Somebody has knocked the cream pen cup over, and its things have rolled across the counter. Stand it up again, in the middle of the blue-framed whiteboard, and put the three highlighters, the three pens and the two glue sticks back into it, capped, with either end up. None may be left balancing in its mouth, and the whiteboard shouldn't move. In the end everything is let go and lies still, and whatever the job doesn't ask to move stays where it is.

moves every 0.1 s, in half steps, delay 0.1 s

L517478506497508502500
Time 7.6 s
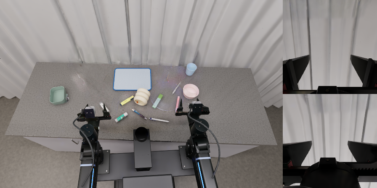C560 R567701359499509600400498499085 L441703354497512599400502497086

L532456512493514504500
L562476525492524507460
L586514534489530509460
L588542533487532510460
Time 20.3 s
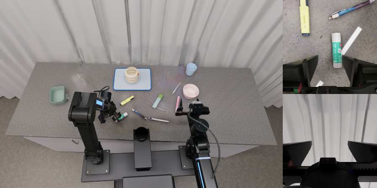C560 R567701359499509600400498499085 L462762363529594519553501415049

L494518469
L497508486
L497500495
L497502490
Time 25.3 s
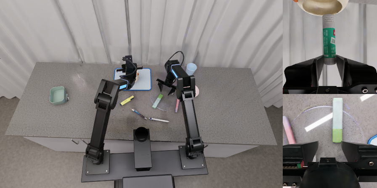C560 R545766403482594471415500553053 L482728445490536593401499490024

L502494503
hold
hold
hold
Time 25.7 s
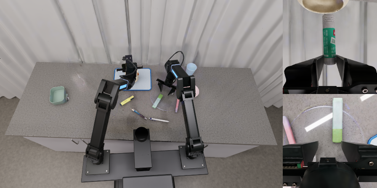C560 R545766403482594471415500553053 L482727446490534593401499489024

R479514500 L500514500498502501490
R459526500 L498528501497502502490
R462544501 L500548500
R475554500 L498558501
R495544503 L495560503
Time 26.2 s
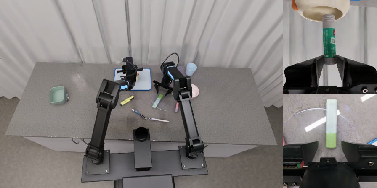C560 R538773402482594470415501552053 L482735446490536593401498490024

R502534503 L490558503
R501516506503502501460 L487552505
R500508504501502502460 L488548507
R501504502500500500463 L491538505
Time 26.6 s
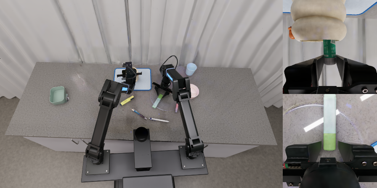C560 R538776403482594471415500553033 L480745446490536593401498490024

R502504499500500500474 L495530503
R502504499500500500474 L499512503
R502504499500500500474
R500480500502498499490 L499498503500500500514
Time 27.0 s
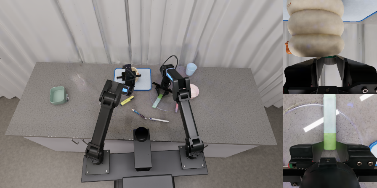C560 R538776403482594471415500553027 L479750446490536593401498490024

R497456502504498500490 L499500503500500500508
R488428511515490498490 L500502500500500500505
R480414518526484497490 L499504498
R466410529540474493490 L502494478
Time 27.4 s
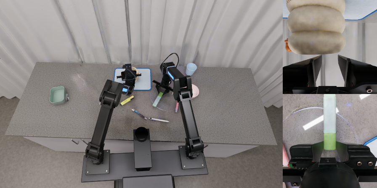C560 R538768403483595475414498551027 L479749447490535593401498490032

R460410534548470491490 L502484460
R454412545558468488490 L492468433486498499500
R451416551562466488490 L480460412472496495500
R448424555565468489490 L465480414459494493500
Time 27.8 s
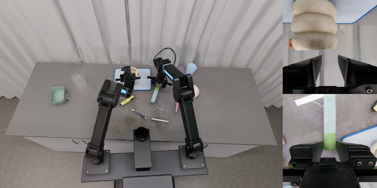C560 R530751408491600503406491532027 L478747437489542590401497490032

R451430555565470489490 L453506421449492492500
R452434557563476490490 L442524427443490489518
R450434558563478490490 L444524430445488488518
R449434556561480491490 L449524435445486485509
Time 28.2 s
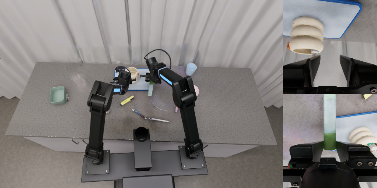C560 R520740417494592538401490510027 L469746423488567573401498485044

R447432557561482493490 L452520440444484483500
R448432559561486493490 L449520439443480480500
R447432560559488494490 L446520437442476478500
R439432562560492496490 L443524431438474475500
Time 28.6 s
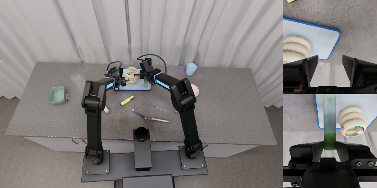C560 R511731425493574567400494496027 L459749414490589545403503474049

R433434568559494499490 L442530427436472472500
R431446569553496500490 L436534419431466468500
R432448571547498501490 L431534415428462467500
R440458564538500502490 L425540409431460468500
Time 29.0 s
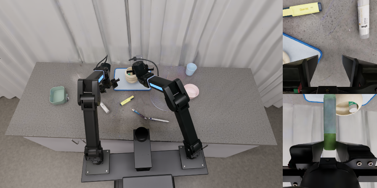C560 R498724437491550586401499490027 L446755403503600506412506454049

R446468558531500503490 L422544406436462468500
R460482543519500501490 L440540426458474478500
R474490531510500501490 L461534444475488489500
R487490517 L490514474491498496500
